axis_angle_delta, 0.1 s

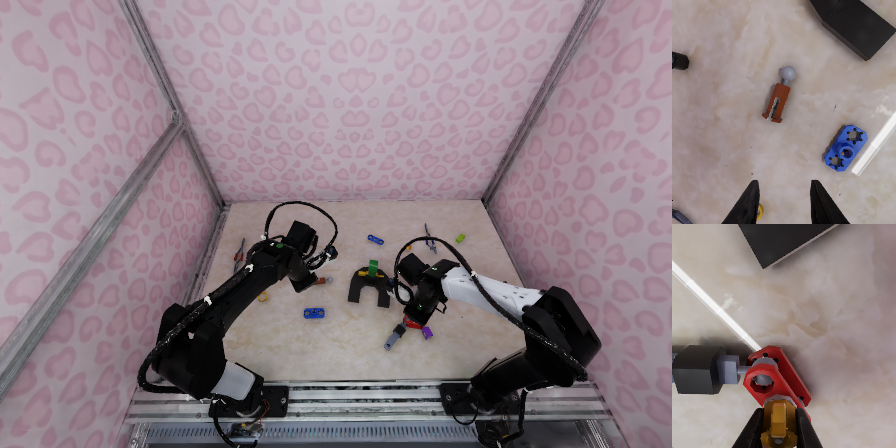R 208 -167 52, 3 1 -100, 76 -65 2, 20. L 296 160 138, 32 -15 -94, -85 -48 -21, 35. Camera -133 67 872, 66 0 -75, -1 -100 -1

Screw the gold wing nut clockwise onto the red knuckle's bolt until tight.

right position: -0.9 -0.6 -1.2; rotation: -0.01 0.04 -1.00 34.0; gripper: 0.0
left rotation: 0.70 -0.62 0.35 0.1; gripper: 3.5
